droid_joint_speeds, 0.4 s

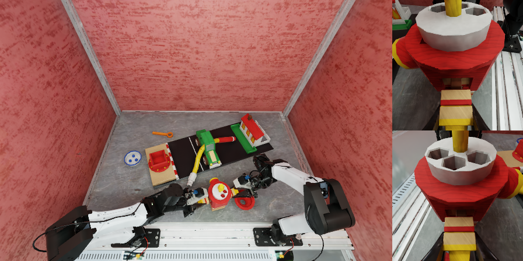R joints 11 84 40 -53 -62 -97, 159 -120 97, -23 85 -47, 97 25 -2, 31. L joints -58 60 14 16 15 9, 126 19 93, 22 -85 -47, -97 -25 -1, 31. Camera -119 58 886, 63 -1 -78, -1 -100 1

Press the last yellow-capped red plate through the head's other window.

[0.03, -0.02, -0.01, 0.05, 0.00, 0.06, 1.00, -0.02, 0.03, 0.02, 0.01, -0.01, -0.01, 1.00]
